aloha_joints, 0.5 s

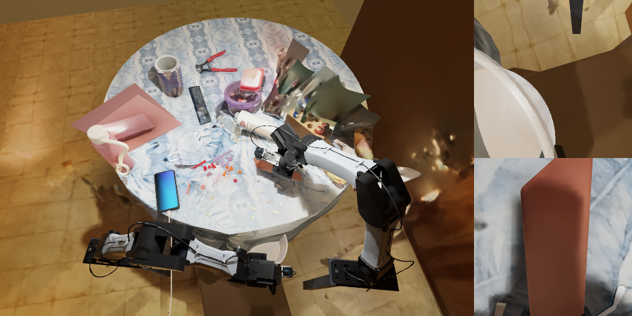R joints 39 117 83 -43 -1 -35, 335 -123 43, 17 17 -97, 95 -29 12, 32. L joints -94 133 80 -12 -11 -2, 0 -94 -63, 16 -41 -90, -99 -4 -16, 4. Camera -108 3 924, 48 3 -88, 8 -100 1
[-1.633, 2.329, 1.390, -0.215, -0.189, -0.029, 0.04, 0.683, 2.034, 1.457, -0.754, -0.022, -0.608, 0.34]

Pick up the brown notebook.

[-1.578, 2.424, 1.567, -0.305, -0.150, 0.033, 0.00, 0.723, 1.977, 1.322, -0.628, 0.062, -0.502, 0.00]
